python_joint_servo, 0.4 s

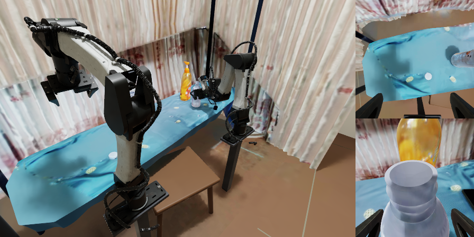R joints -16 98 22 62 -10 -1, 400 -397 555, 97 -10 -23, -11 -99 -2, 93. L joints 13 77 99 -83 7 11, 279 353 771, 51 -1 -86, 0 -100 1, 94. Camera -357 444 1017, 64 -57 -52, -66 -75 0
right.servo_j([-0.278, 1.712, 0.390, 1.087, -0.170, -0.023])
right.gripper.move(0.093)
left.servo_j([0.228, 1.336, 1.732, -1.448, 0.120, 0.187])
left.gripper.move(0.094)

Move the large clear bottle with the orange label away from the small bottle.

right.servo_j([-0.288, 1.563, 0.351, 0.891, -0.177, -0.036])
right.gripper.move(0.094)
left.servo_j([0.218, 1.332, 1.729, -1.444, 0.119, 0.184])
left.gripper.move(0.092)
